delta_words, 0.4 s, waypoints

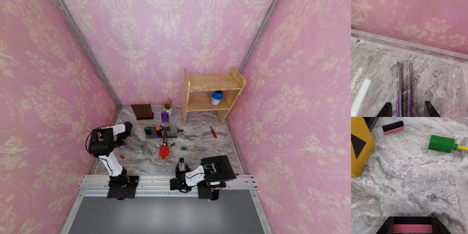R 45 885 221, -13 61 78, 99 0 16, 43. L -507 846 382, -74 65 -18, -26 -3 96, 39. Camera 898, 0 79 62, 100 0 0

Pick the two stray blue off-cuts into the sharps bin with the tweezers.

R right 0 close 6 L left 4 down 27 near 2 tipnear 1 cw 1 close 1
